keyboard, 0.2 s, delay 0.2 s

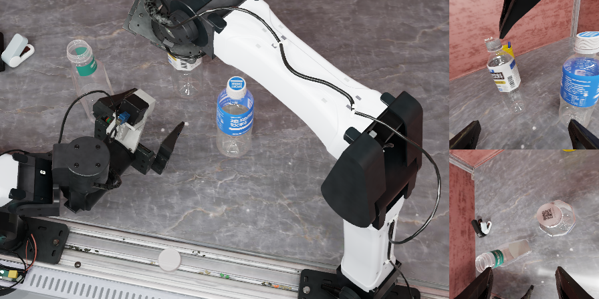R -96 593 499, -31 77 56, 85 48 -20, 62. L -110 690 407, 52 17 84, 81 20 -54, 90. Camera 847, 1 90 44, 100 -1 0

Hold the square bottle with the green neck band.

R> a16 f10 s9 i6 q5 l1 z14 L> d7 f3 s25 k1 e9 j11 x8
